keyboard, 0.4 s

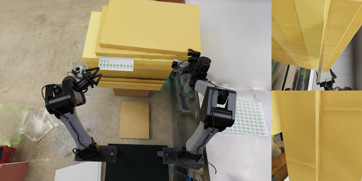R 314 786 520, -6 40 91, 2 -92 40, 92. L -221 825 439, 69 9 72, -1 -99 14, 60. Camera 916, 0 93 36, 100 0 0

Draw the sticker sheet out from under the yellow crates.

R> f3 w7 i9 l1 L> d7 f3 w17 i3 e1 x21
